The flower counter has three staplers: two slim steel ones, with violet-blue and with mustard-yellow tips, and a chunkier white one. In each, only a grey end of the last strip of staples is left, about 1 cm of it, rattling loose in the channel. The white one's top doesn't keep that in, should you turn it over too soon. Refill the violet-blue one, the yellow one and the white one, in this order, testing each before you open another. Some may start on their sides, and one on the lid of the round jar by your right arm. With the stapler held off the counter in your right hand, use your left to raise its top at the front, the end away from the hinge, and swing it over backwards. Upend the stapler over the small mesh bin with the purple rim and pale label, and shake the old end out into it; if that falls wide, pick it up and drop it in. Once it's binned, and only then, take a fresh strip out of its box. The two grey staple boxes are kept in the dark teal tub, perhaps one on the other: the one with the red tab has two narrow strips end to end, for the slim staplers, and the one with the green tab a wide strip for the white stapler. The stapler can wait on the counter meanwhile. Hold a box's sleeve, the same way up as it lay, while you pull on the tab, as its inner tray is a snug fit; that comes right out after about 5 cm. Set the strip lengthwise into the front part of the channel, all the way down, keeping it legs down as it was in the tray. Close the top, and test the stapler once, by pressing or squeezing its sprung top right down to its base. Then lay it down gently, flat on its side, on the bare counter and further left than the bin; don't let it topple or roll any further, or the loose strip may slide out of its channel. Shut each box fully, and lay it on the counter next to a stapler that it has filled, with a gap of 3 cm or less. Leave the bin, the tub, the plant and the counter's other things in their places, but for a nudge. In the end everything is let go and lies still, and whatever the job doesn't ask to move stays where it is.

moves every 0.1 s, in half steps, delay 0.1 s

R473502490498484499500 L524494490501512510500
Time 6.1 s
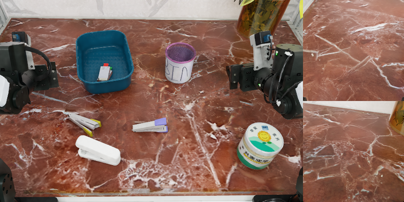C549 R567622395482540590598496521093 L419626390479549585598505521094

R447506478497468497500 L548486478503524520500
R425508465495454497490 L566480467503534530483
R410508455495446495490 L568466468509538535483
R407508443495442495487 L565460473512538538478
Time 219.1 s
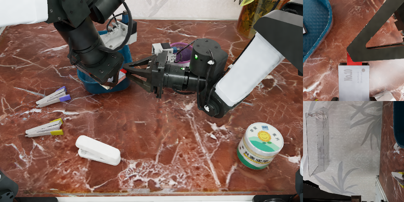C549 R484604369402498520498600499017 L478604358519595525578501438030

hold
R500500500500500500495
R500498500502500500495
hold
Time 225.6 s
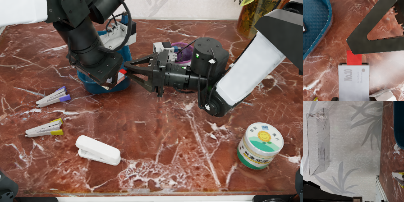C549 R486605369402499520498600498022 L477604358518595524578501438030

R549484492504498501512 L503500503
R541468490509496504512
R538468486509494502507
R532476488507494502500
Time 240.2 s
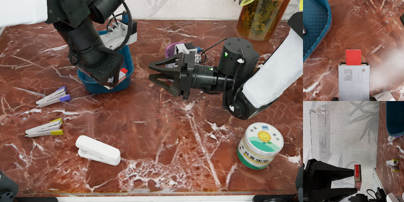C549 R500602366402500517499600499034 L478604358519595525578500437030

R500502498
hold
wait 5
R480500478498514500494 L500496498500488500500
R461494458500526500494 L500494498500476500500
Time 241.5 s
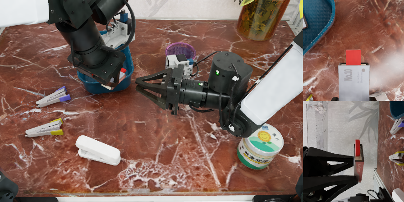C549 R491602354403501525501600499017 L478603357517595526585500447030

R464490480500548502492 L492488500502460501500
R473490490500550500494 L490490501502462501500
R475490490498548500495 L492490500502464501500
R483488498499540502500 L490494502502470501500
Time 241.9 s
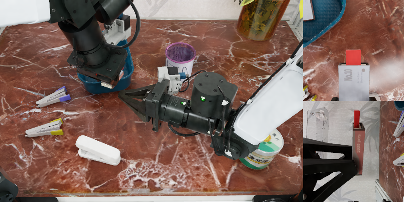C549 R483601346408502539502600500001 L478602356513595529592500461030

R482486519501536504500 L490492502503466503500
R481486530501528504500 L490492502501464504500
R474490527499522502500 L492492500501464504500
R480504519498514499504 L490500502501470504500
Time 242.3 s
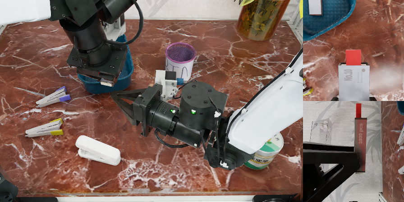C549 R480598346414499551500600501000 L478599356509595531597499474030

R481512515497508497500 L490508502500480506500
R483514513498506499500 L490512502500486506500
R479512514 L493510504500492506500
R477508516 L495510503500494506500
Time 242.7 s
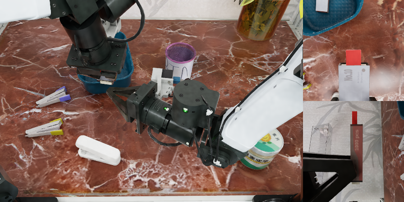C549 R478599347416500554501600501000 L478599356507594532598499482030

R477504516 L495510503500496506500
R483504513 L497510503500496506500
R488508511 L497506503
R492510508
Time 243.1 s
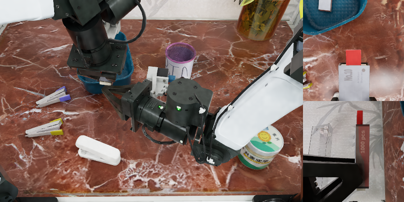C549 R476598348416499554500600501000 L477600356504595532599501484030

R492508508
R491508506
R492508508
R496506507
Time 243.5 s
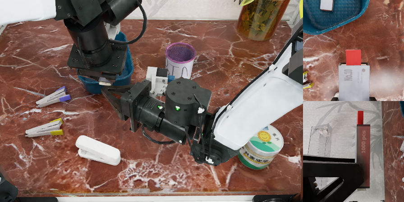C549 R475599349416500554501600501000 L477600356503595532599502485030

R499504504
hold
hold
hold
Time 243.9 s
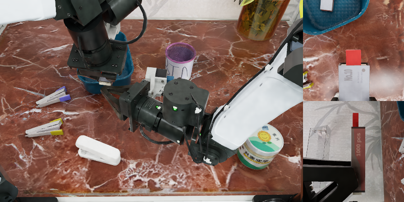C549 R475599349417500555501600501000 L477600356503595532599502485030

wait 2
L499496490
L498492484
L498492482
L497492480
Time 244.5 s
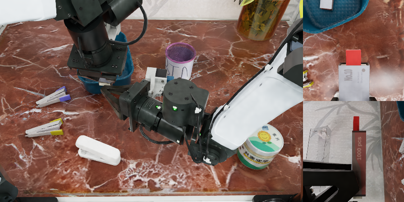C549 R475599350417500555501600500000 L477600355503595531599502484030

L495490479
L493490479
L490494478
L489500474
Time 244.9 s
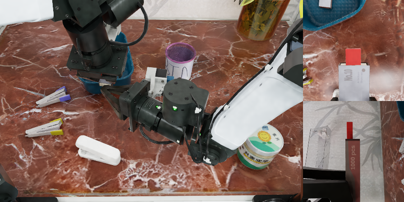C549 R475599350417500555501600500000 L477598354504594533599501484030

L489504472
L487508474
L488508478
L489508480
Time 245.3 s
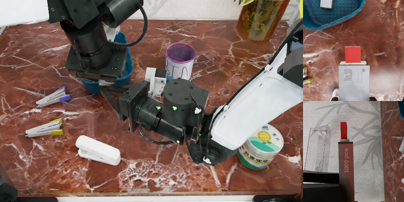C549 R475599349416500555501600500000 L477598353504594534599502485030

L491508480
L491508480
L491508482
R501500504 L495508487
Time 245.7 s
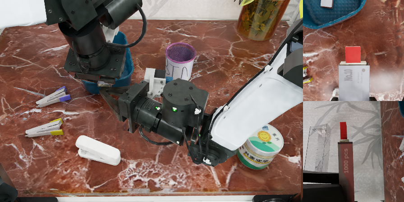C549 R474599348416500554501600500000 L477598352504594535599501485030

R503500505 L495508489
R504500507 L498506490
R504498507 L498506490
R504498507 L498504492
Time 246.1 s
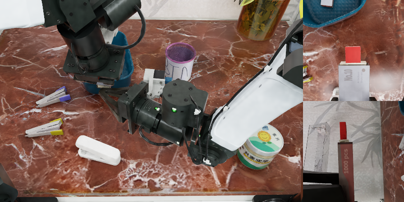C549 R474600348415501553501600500000 L476598352504594535599501485030

R504498507 L498504492
R504498507 L496504493
R504498507 L496504493
R504498507 L496504493
R504498507 L496504493
R504498507 L496504493
R504498507 L496504493
R504498507 L497504495
R503498505 L497504495
R522498515 L497504495
R543498524 L497504495
R570490515500502500540 L493504479496508501500
R594482505500506500540 L487506464497516503500
R602466497500508502527 L475508449495524505500
R573452504504510509500 L472510455494520508500
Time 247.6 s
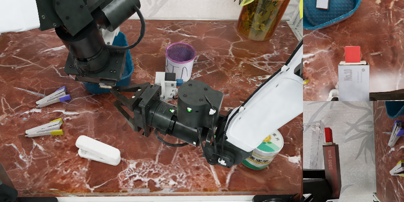C549 R484601349416504554504600499040 L476599348506594533598500482030

R554458476501494506509 L490498494506522499500
R544484454497482497508 L503488522518524489500
R559486448497480495505 L504492526519530487500
R537490451497478495500 L511484536523522484500
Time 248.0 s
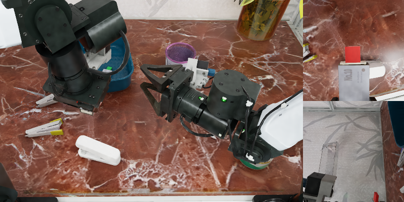C549 R498592353423497564498600502050 L469603337503598521595504468030

R506510451496474493500 L502488541524528482500
R481532451493472487500 L491498537524536482500
R476540452493472487500 L472508536524544482500
R478532454494474491500 L468510537526552481500
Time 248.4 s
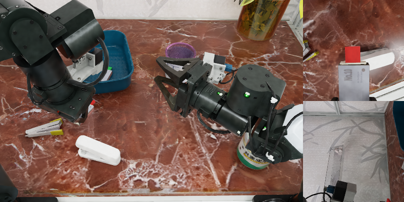C549 R504588353424496565497600503050 L462606333508598518590501456030

R478524454496474493500 L466514544528556481500
R479524456496474493500 L465516548531558482500
R480518462497476495500 L485504553531550484500
R482508468498480499500 L481504556533552485500
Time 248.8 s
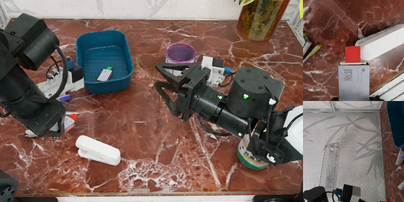C549 R503591351421500562500600501050 L451613329517598512580494440030

R485502475500486500500 L471510559533554485500
R492498484500492500500 L471508559534544487500
R497496495 L465514558535550491500
R500496500 L459520560537556491500
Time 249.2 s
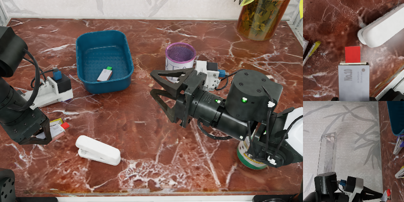C549 R501592347417501556501600500050 L445618328525596508567488427030

R502494501 L462516561533544494500
R501494504 L457522560534550496500
R501496504 L452528562536558497500
R501496504 L441538560539558498500
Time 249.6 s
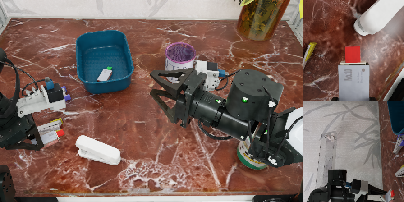C549 R501592347417501555501600500050 L440623328533594503551484416030

L440544558537562501500
L451544560540566502500
L455544561538566503500
L463546559536548505500
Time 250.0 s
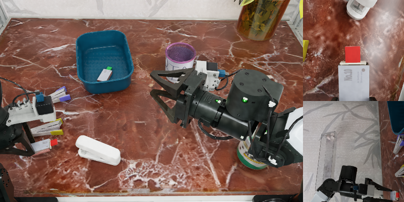C549 R501592347417501555501600500050 L434631328540591494523484404030

L467548558534530506500
L471544557533514508500
L471540559529506509500
L470530561529502509500
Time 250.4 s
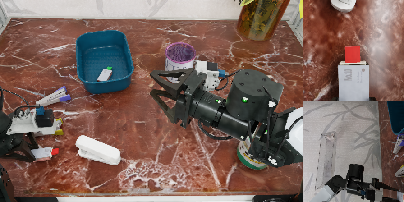C549 R501592347417501555501600500050 L434637328541591492511487402030

L471524559527500510500
L471516557525500510500
L472512554523500509500
L474510552523500509500
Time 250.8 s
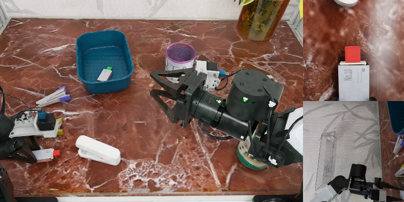C549 R501592347417501555501600500050 L433639329541591494510489401030

L474508552523500509500
L474506552523498509500
L473506550520498507500
L475506550520498507514
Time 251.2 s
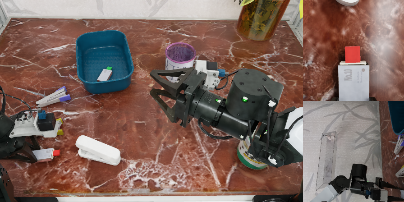C549 R501592347417501555501600500050 L433639329541591494510489401030

L475506548521500509507
L478502543519500510500
L483500531514500507500
L490498517507500504500
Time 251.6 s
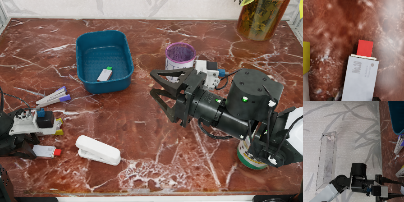C549 R501592347417501555501600500050 L431640335539592502511498401038

L495500505
hold
L497490495
L492482494
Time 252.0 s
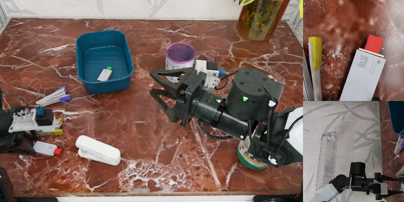C549 R501592347417501555501600500050 L430640336538592504511500401038

L486460493
L483448490
L490456484
L494460477493502498500
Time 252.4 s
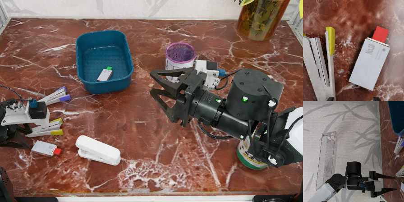C549 R501592347417501555501600500050 L426635338537593507512503401038

L499466471491502496500
L496464476491502496500
L497468480493502498500
L501474479493502498500
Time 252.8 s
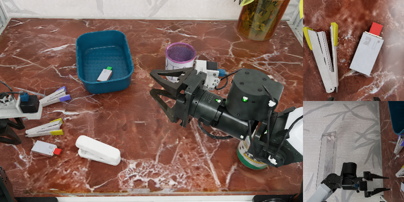C549 R501592347417501555501600500050 L424629337537593506512502401038

L503478479493502498500
L501478481493502498500
L500478485493502498500
L500478485495500497500
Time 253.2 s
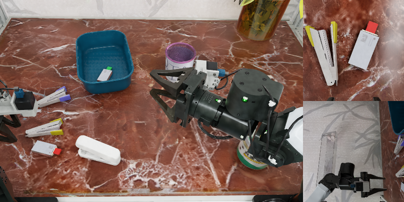C549 R501592347417501555501600500050 L423626337537593505511501401038

L502484485495500497500
L504490484493500498500
L507492486495502497500
L507494488
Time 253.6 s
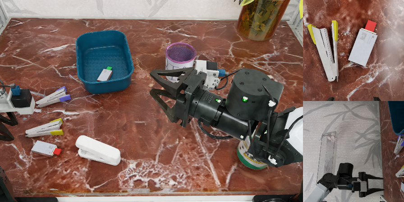C549 R501592347417501555501600500050 L423625336537593505511501401038

L507494488
L505494488
L506494490
L502496493
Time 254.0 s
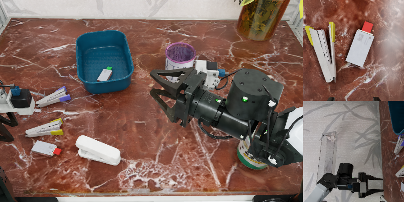C549 R501592347417501555501600500050 L423624335538592504511499401038

L501498498
hold
hold
hold
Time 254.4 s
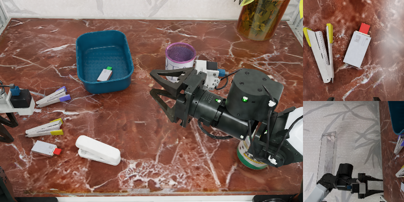C549 R501592347417501555501600500050 L423624335538592503510499401038

L529494499500506506500
L557490496501512514500
L575486494500514516500
L580488488498508517507
L579494484492502517507
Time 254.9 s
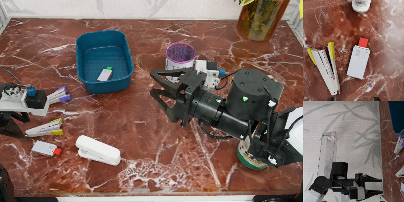C549 R501592347417501555501600500050 L432620336532595503498504400039

L574498483492498517500
L573496488494496518505
L573490494497496519505
L571486503501496520500
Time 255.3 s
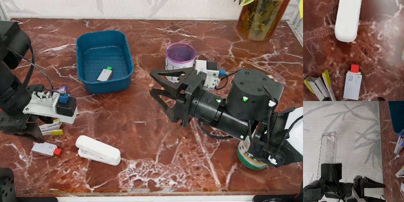C549 R501592347417501555501600500050 L447619332523597497486500401048

L565486511503494520500
L556494511503494520500
L548498511502494518500
L542498510504496516500
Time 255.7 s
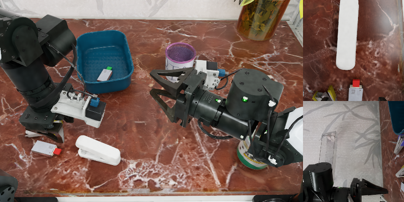C549 R501592347417501555501600500050 L456616331514599497481500402048

L533500510505496511500
L521500509504494507500
L517506508504498509500
L518510508505500511500
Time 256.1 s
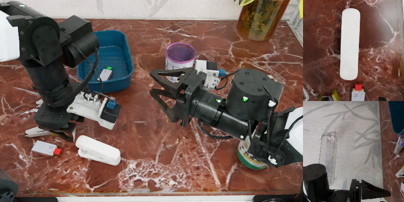C549 R501592347417501555501600500050 L461615332508600497480499402048

L523512509505504511500
L521512509505504511500
L521512511507504511500
L523512511507506511500
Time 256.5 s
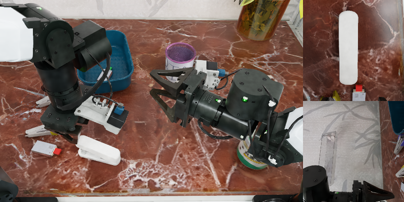C549 R501592347417501555501600500050 L463617331502600497476498403048

L517510510506504507500
L514506513505500503500
L509504512506498500500
L511504512506498499500
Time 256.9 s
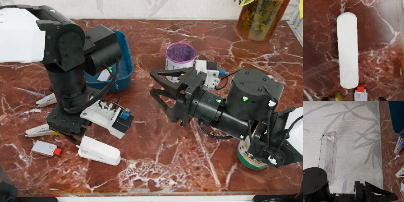C549 R501592347417501555501600500050 L464617331498600498473497404048

L509504510
L511504510
L510504508
L508504506
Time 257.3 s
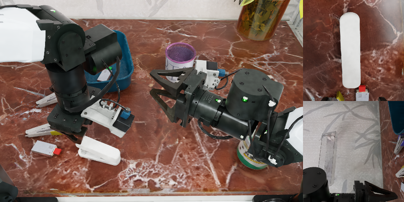C549 R501592347417501555501600500050 L465618332498600499473498404048

L505502505
hold
hold
hold
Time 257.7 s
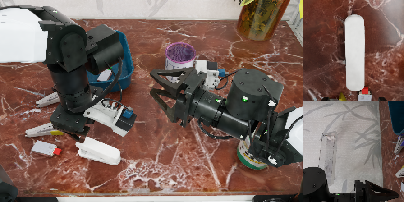C549 R501592347417501555501600500050 L466618333499600500474500404048

hold
L507530496
L516558492498498500500
L516564490
L516574492
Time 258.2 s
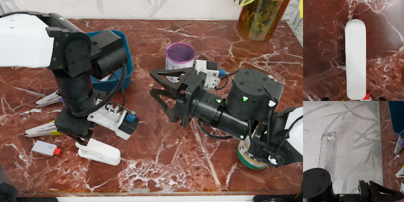C549 R501592347417501555501600500050 L467624331498600499473498404048

L524576496
L522568497
L514550499
L511528503503496495500
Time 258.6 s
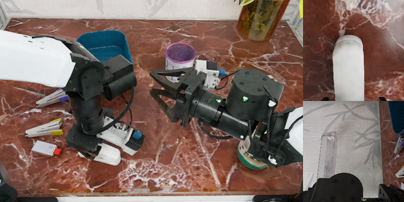C549 R501592347417501555501600500050 L470634330497600499474498404048

L504516501
L499512496
L494518493
L492524492
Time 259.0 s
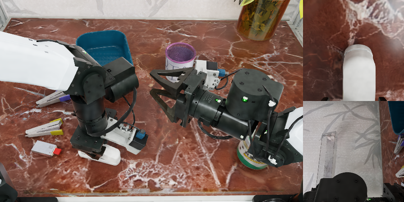C549 R501592347417501555501600500050 L471635332500600501475501403048

L491532490
L491536490
L494532491
L494526493
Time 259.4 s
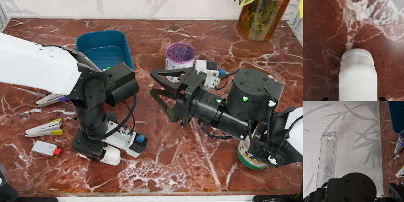C549 R501592347417501555501600500050 L471638331499600500475500403048

L495518495
L494512493
L492510492
L491510490
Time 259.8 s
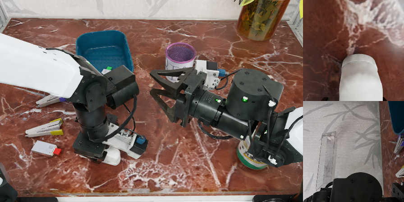C549 R501592347417501555501600500050 L471640332500600501475501403048

L489510490
L489510490
L491508490
L495504495
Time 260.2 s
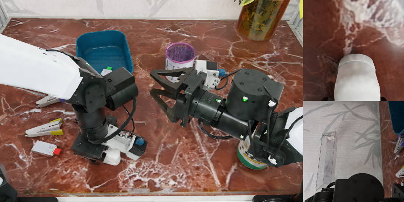C549 R501592347417501555501600500050 L470641331499600500475500403048

L500502498500500500492
L500500498500500500492
L500500498500500500484
L500500498500500500484
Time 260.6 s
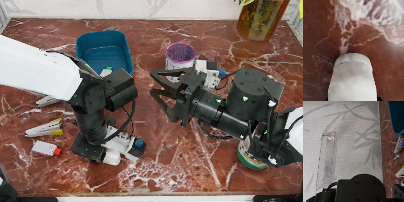C549 R501592347417501555501600500050 L470641331499600500475500403038

L500500500500500500484
L500500498500500500484
L500500498500500500492
L500500498500500500492
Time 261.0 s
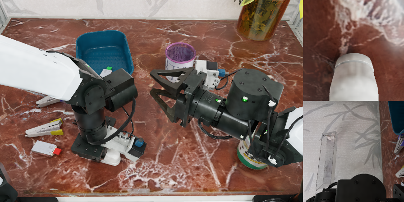C549 R501592347417501555501600500050 L470641331499600500475500403028

L500474500500496500492
L500450500500494500490
L500450500500476500490
L507456504501462498490
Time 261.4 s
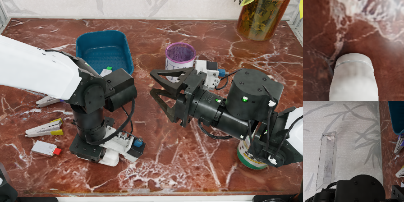C549 R501592347417501555501600500050 L469639330497600499477498403028

L505472505501450498490
L505480503502444500490
L507482504503442497490
L510480506503440497490
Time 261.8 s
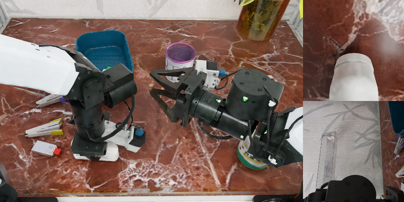C549 R501592347417501555501600500050 L469637329496600498499498400028

L510480508505440497490
L510480508505438495490
L511480510505438495490
L511480510505438495490
